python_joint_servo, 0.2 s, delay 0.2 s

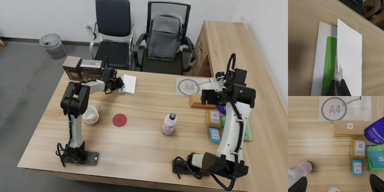R joints -12 76 98 -84 -6 -12, 272 -351 305, 48 0 -88, 2 -100 1, 94. L joints -12 122 78 -4 16 -34, 510 152 35, 56 -40 -72, 10 -84 54, 8. Camera -152 -39 942, 54 2 -84, 9 -100 3
right.servo_j([-0.217, 1.328, 1.703, -1.461, -0.109, -0.212])
right.gripper.move(0.094)
left.servo_j([-0.215, 2.125, 1.353, -0.076, 0.273, -0.598])
left.gripper.move(0.008)

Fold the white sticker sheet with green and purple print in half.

left.servo_j([-0.215, 2.126, 1.353, -0.076, 0.274, -0.598])
left.gripper.move(0.030)
